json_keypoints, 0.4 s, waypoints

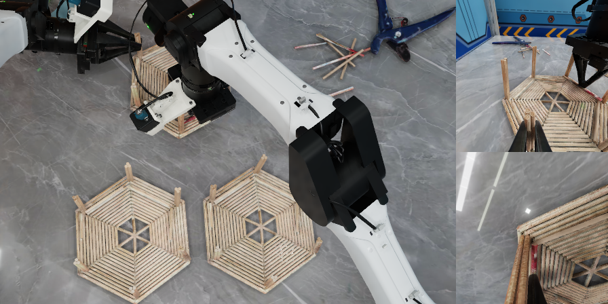R 389 -10 30, 0 -1 -100, 87 49 -1, 0. L 501 102 54, -1 -98 -18, -100 1 3, 9. Camera 0 2 875, 35 -6 -94, -2 -100 5
{"right": {"points": [389.6, -8.7, 149.8, 380.4, -14.8, 29.9, 397.8, -4.9, 29.7]}, "left": {"points": [502.3, 220.2, 75.1, 486.3, 102.1, 54.5, 515.4, 101.9, 53.7]}}

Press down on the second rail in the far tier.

{"right": {"points": [388.2, -10.2, 179.6, 385.1, -11.3, 59.2, 402.4, -1.4, 60.4]}, "left": {"points": [502.3, 220.2, 75.1, 490.8, 102.1, 54.4, 510.8, 101.9, 53.9]}}
